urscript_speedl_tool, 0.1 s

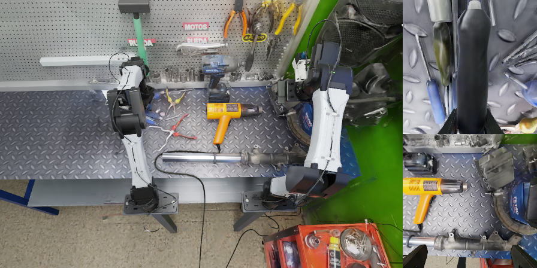R 306 628 486, -1 88 48, 100 0 3, 92. L -248 895 629, 0 100 4, 41 -3 91, 28. Camera 949, 0 88 47, 100 -1 0

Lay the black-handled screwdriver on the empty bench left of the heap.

speedl(in_tool([0.000, 0.000, 0.000, 0.00, 0.00, 0.00]), a=5) # right
rq_move(0) # right
speedl(in_tool([0.017, -0.119, -0.012, -0.02, -0.04, 0.48]), a=5) # left
rq_move(255) # left
